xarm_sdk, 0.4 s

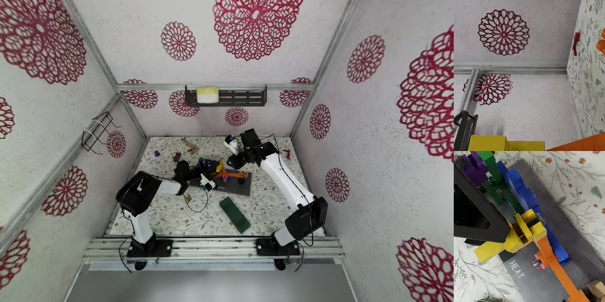R 330 -87 267, 35 52 -78, 71 -69 -13, 37. L 352 -16 175, 30 -95 0, 0 1 -100, 72. Camera -118 -61 887, 64 -1 -77, -1 -100 0
right.set_servo_cartesian([330.2, -87.2, 266.7, -170.5, -37.8, 40.3])
right.set_gripper_position(364)
left.set_servo_cartesian([352.5, -15.5, 175.5, -90.3, 0.2, -162.5])
left.set_gripper_position(707)

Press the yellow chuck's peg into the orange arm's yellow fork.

right.set_servo_cartesian([330.2, -87.3, 266.9, -170.6, -37.8, 40.4])
right.set_gripper_position(361)
left.set_servo_cartesian([350.9, -13.0, 171.6, -91.0, -0.7, -162.4])
left.set_gripper_position(694)
